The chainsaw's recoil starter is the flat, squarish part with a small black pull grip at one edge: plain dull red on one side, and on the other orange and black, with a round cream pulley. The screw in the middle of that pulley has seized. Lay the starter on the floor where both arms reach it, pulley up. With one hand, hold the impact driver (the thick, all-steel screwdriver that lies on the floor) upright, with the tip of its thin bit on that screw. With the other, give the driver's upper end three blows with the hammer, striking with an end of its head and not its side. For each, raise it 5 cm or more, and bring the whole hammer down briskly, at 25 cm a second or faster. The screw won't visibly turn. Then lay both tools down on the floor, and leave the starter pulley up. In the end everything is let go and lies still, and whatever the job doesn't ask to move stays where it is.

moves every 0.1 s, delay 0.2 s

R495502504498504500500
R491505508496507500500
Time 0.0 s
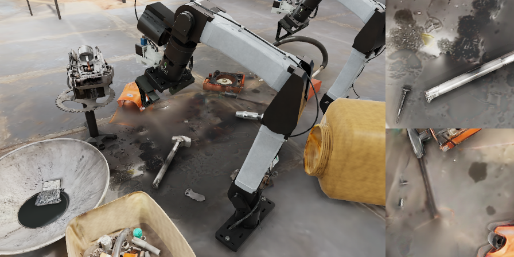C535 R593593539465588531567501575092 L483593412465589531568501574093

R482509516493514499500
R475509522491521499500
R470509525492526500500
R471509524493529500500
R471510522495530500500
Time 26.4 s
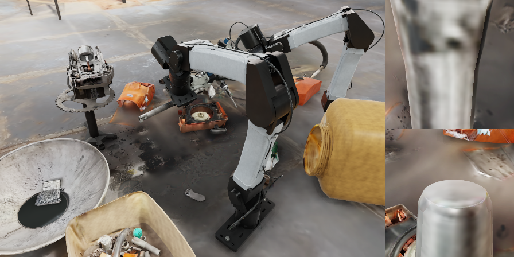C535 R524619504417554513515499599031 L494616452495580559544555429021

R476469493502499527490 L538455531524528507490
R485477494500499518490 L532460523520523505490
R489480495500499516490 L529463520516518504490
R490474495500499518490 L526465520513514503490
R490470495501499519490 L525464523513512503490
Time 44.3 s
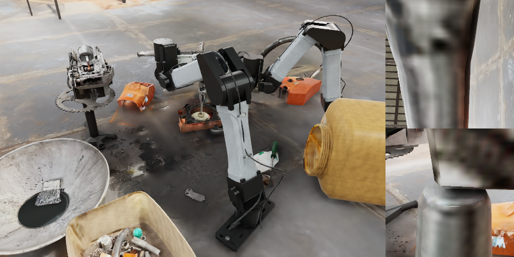C535 R511620500401501513513499599031 L487598508511502599506600497022

L509565499487504502490
L509565499487504502490
L509565499487504502490
L509565499487504502490
L509565499487504502490
L509565499487504502490
L509565499487504502490
L509565499487504502490
L500500500500500500490
hold
L500503500
L500503500
L501503500
L504466495506501503490
L514400480519502508490
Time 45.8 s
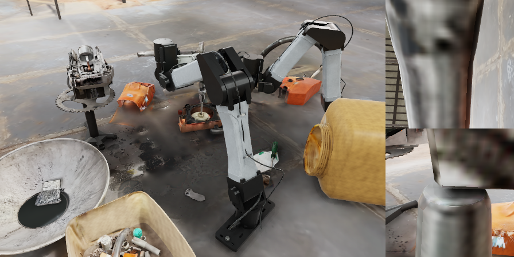C535 R511620500401501513513499599031 L487598508511502599507600497022

L514401480519502508490
L522374469525503510490
L521396472520504507490
L517427479514504504490
L513458487508504501490
L509477492504504499490
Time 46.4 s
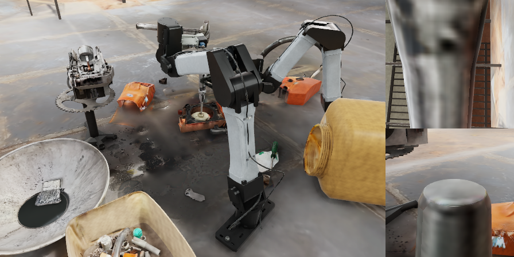C535 R511620500401501513513499599031 L489572503512487598497599514021

L508480493504503498490
L508480493504503499490
L508481493504503499490
L506482494503502500490
L505483494503501501490
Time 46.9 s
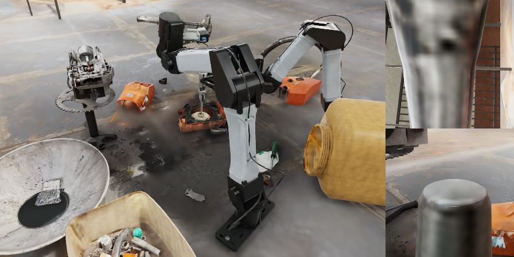C535 R511620500401501513513499599031 L491569502513484598498599516021

L504485495503500502490
L502490497
L500497499
L498503501
L498505502
